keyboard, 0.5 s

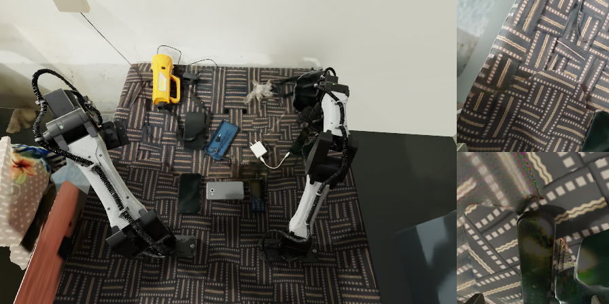R 335 809 559, -1 99 12, 83 8 -56, 69. L -338 619 374, -17 88 44, 92 -2 39, 94. Camera 932, 2 87 49, 100 -2 0

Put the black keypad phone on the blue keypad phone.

R> a3 f30 w5 i1 l5 x24
